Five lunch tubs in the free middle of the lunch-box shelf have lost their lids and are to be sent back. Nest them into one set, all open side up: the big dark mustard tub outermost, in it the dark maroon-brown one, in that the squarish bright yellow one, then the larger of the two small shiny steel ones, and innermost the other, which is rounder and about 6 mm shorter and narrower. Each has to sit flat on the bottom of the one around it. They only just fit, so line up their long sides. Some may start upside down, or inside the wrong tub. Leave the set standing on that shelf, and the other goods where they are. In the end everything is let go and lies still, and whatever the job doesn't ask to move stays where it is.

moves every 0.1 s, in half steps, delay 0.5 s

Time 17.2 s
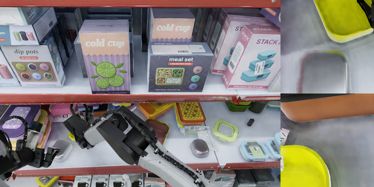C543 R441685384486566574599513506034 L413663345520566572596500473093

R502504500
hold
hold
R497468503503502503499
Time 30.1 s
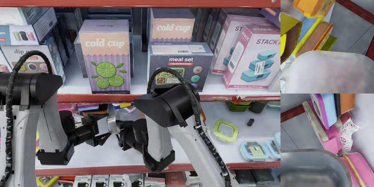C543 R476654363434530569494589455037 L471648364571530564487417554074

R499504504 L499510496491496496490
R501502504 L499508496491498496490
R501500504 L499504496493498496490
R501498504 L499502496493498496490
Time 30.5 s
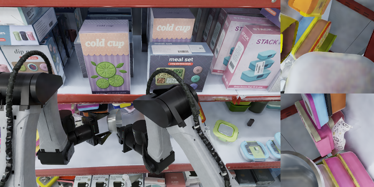C543 R476657362433532567495588453004 L471647364571529564489415551074

R501498504 L501502496493498496490
L501502496495500497490
L501502496
R503498503 L501502496
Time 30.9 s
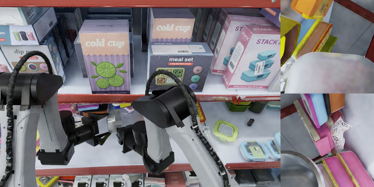C543 R476658362433532567495588453004 L471648364571530564489415552074

L503500495
R503498503 L503502495
R501498504 L503502495
L503500495
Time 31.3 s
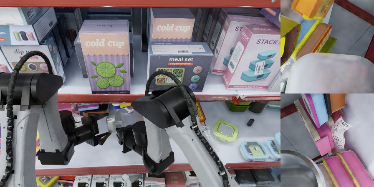C543 R476658362432531567494588453004 L471648364570530565488416553074

L503500495
L503500495
hold
hold
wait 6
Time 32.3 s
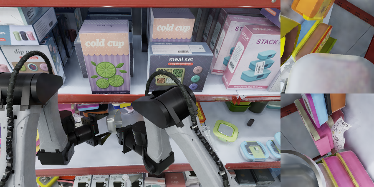C543 R476658362432531567495588454003 L471648364570530565487416553074

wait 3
L500498500500502500520
L500498500500502500520
L501498498502504501515
R498502490493496504498 L499494504512504507500
R513498485496494499498 L477494499515502509500
R530498478499494494498 L457496494515500511500
R559518473494494466498 L452492489517496519491
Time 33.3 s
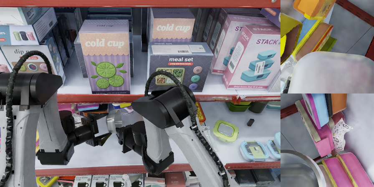C543 R476657363434531568496589455003 L471649363571531563485419557086

R577532471490492443498 L454484497523492525491
R583528476491490422498 L488476495527490537477
R584528480492490409498 L513478493527486543481
R589532478491492403498 L537482483524484550474
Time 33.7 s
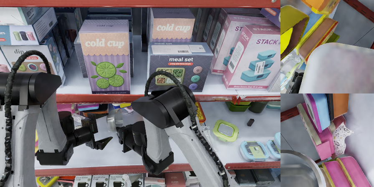C543 R477658363435532569497590456003 L471650361573532560484422561093

R597540474488494400498 L551484479523486554483
R604542470487496398498 L544476487528490547487
R606536472487498396498 L538472497529492536500
R601528477489498398498 L512480516527490526500
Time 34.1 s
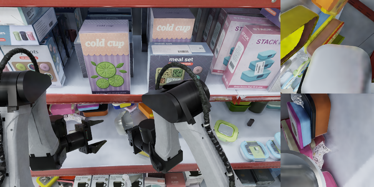C543 R488659362445546570518588456003 L468649354571537560487423562072

R597520484492498401498 L491486529524486521500
R588518491494498407498 L478488536523486517500
R582522488495498411498 L480484536522488515500
R562528485491498430498 L482482535524490513500
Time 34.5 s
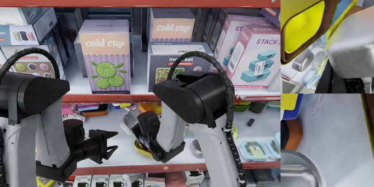C543 R499660364469563571554573459003 L481647344568547557504421561048

R548542478489498445498 L484480535524490513500
R536542471485498463498 L487482532521492511500
R524532472486498477498 L490482527518494508500
R515520476486500487498 L495484522514496505500
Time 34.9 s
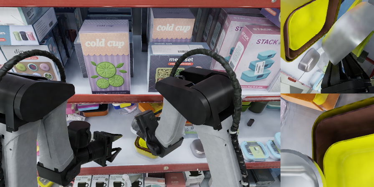C543 R511662365500569573580543459003 L484647342565550558508420560047

R511518477487500491498 L499488515511498502500
R509518477487500491498 L500492508
R508520475488500493498 L501496504
R509518477488500495498 L502502500
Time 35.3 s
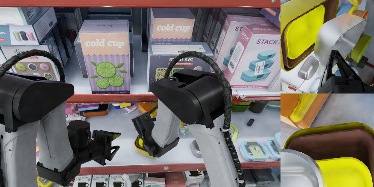C543 R517664366516566573588524460003 L482647344561550562510418556047

R508514484491500496498 L501504498
R507510488495500497498 L501506496
R504506493 L501506496
R503504495 L501506496
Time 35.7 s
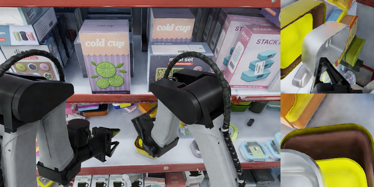C543 R517665365518567572589521459003 L481645346559546566510415551047

R501504496 L499506496
R501504496 L499506496
L499506496
L499506496
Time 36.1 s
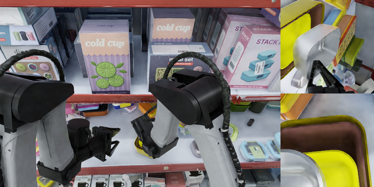C543 R518666363519569570590517459003 L482644347559546566510414550047

L499506496
L500504498
R499498502
R499498502
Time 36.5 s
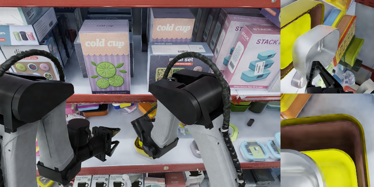C543 R518667363519569570590517459003 L482644347559546566510414550047

hold
hold
hold
hold
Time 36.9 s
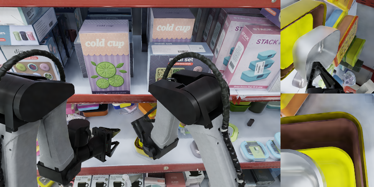C543 R518667362519569570590516459003 L481645346559547566510415551047

R502512501489492507498
R502526501479486513498
R512528505477486516498
R524526506479492513498
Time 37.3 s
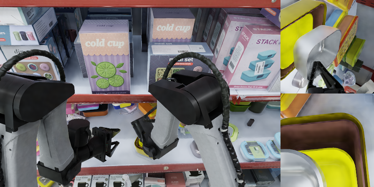C543 R518667363519569570590517459003 L481645346559547566510415551047

R510528506488492509498
R495532505494490508498
R488548503497492505498
R485554508499492504498
R486546512501494504498
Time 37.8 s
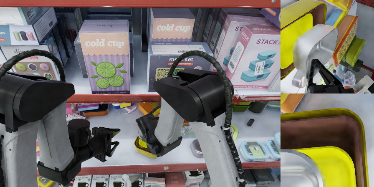C543 R520669364514574566589520459003 L482645346559547566510415551047

R487532514501494504498
R485510516503494505498
R488504511501494504498
R490500509
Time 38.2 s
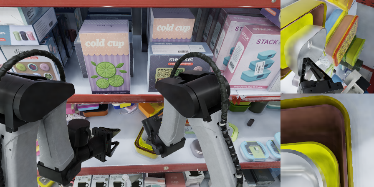C543 R523676362513577562589518459003 L482645346559547565510415551047

R492500508
R492500508
R492500508
R492500508
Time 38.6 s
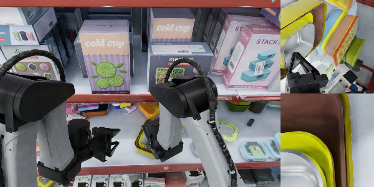C543 R523682362512577562590519460003 L482645346559547565510415551047

R493500506
R499500502498500500514
R501500498498500500509
R502486491498500500506 L523508511496494501500
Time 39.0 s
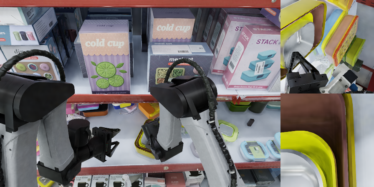C543 R522682363511577562590519460003 L482645346559547565510415551047

R504472484 L545516524494488501500
R511448477500490498506 L583522535496490501500
R515424478503482495506 L604526538499492502500
R542424477506468490524 L592520533500494502500
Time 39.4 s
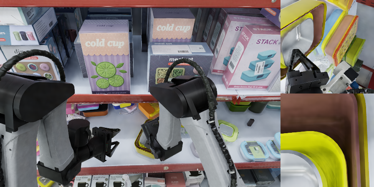C543 R521681364509577563590520462009 L482645346559547565510415551047

R569436479509458487521 L574512525500496502500
R594456471506452482533 L535506516
R597464466505446480522 L511506512499494502500
R587462470506440482533 L499508504499494502500
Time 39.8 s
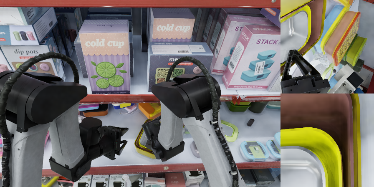C543 R522678361508578562591520464015 L491647349560547565510415552047

R583458469508436484522 L499506502
R588460466506436484524 L501504504
R592466457504436484513 L501500504
R587468466505454486508 L501500504
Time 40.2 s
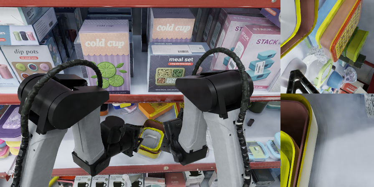C543 R536671355504578563596514477053 L504648352561546564511415551047

R575474469504470491500
R527486477499476496500
R496492484498480500500
R478496493499482502500
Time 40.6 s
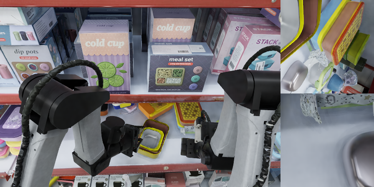C543 R557667350498578563600506496089 L503649353560547565510415552047

R478496495499488504500
R483494496499492504500
R484494496499494506500
R487494497499496504500
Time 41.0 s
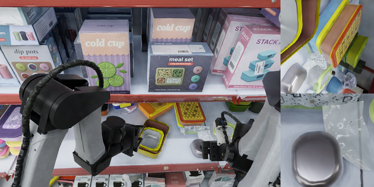C543 R572663346498576565600499505093 L503649353559547566510415552047

R491498496
R493502496
R497502497
hold
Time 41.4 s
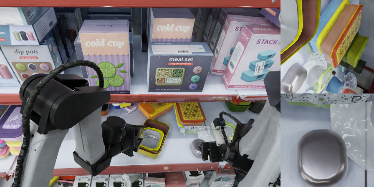C543 R571663346495576565600499509093 L503649353559547566510415552047

hold
hold
hold
R502512518506498499500
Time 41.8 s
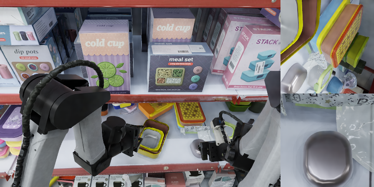C543 R570663346492576564599501511093 L503649353559547566510415552047

R507526537511496495500
R506554550511494495500
R506572558509492496500
R503578555507492496500
R501578547504492499500
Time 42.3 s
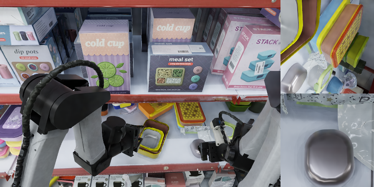C543 R569663346492576564599501511093 L503649353559547566510415552047

R500570535502494500500
R500560525
R497544515500496500500
R498532507
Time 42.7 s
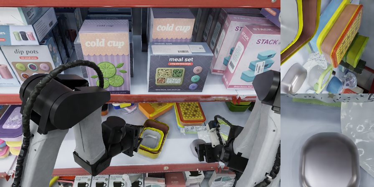C543 R569673350490576564599501514093 L503649353559547566510415552047

R499520504500498500463
R498516500500498500463
R497516497500500500479
R499516496500500500489
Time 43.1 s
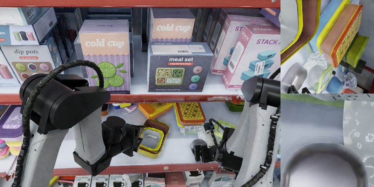C543 R569684356488576564599501517093 L503649353559547566510415552047

R499516496500500500489
R499516496498500500489
R499516494
R501516494
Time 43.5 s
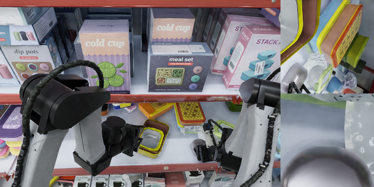C543 R569685357488576564598501517067 L503649353559547566510415552047

R496494493495502503490
R496472493493502506490
R478452487489508521490
R464430488488514536490
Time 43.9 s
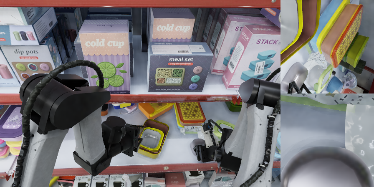C543 R569685357488575565598501518067 L503649353559547566510415552046

R441424494487522557490
R422428492483526574490
R409438489478528586490
R404440488477528592490
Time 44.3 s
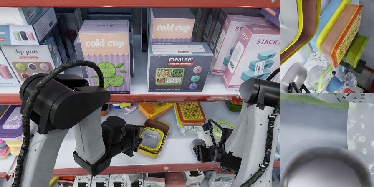C543 R569684356486576563598503517067 L503649353559547566510415552046

R403440491473528593490
R404438493474526595490
R406432502473526593490
R410428510473524593490
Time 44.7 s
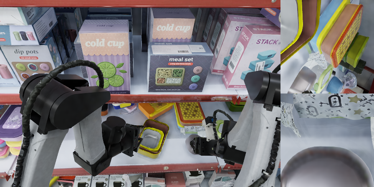C543 R561673356474575561596527508067 L503649353559547566510415552046

R413420521477524592490
R417414531481524591490
R417424524480522587490
R420440518475520584490
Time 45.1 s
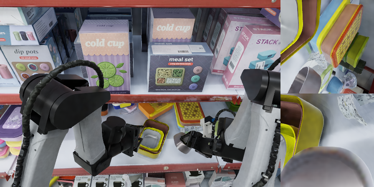C543 R547667354451567556576564489067 L503649353559547566510415552046

R432470500475514566490
R445488493479510548490
R470488497491506529490
R487480505500504516490
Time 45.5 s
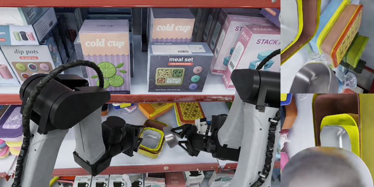C543 R534659356433550555541587471067 L503649353559547566510415552046

R499474513506504509490
R501476512509502504490
R500480508509500502490
R499484506509500502490
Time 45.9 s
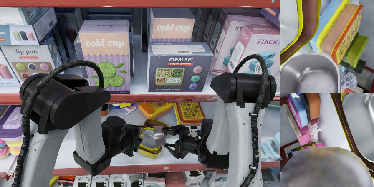C543 R524659354424538553511588453067 L503649353559547566510415552046

R499484506508500500490
R501488504
R500494502
R500496502
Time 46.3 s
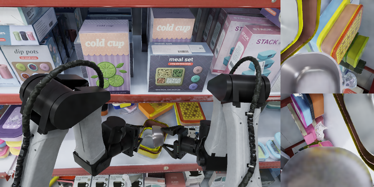C543 R523658354423535553506587451067 L503649353559547566510415552046

R500496502
hold
hold
hold
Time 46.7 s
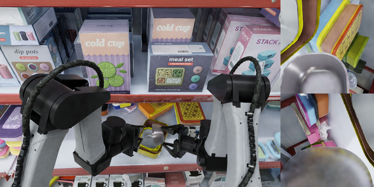C543 R523656355423534554506588453067 L503649353559547566510415552046

hold
hold
hold
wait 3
L516502517499504496500
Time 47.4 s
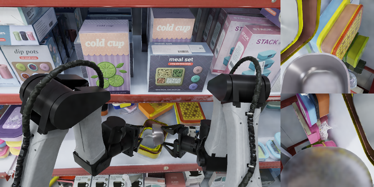C543 R523656355423533555506589454067 L503649353559547566510415552046

L533504533498508492500
L550504552500510490500
L555502555500510490500
L553506541500510492500
L551510523501510494500
L538514505499508496500
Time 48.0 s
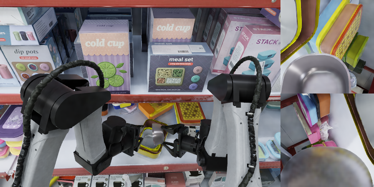C543 R523656355423533555506589455067 L505649355560546565510415551046

L530512497498506499500
L519504495498504499460
L510500500498502499460
L502502501498500499474
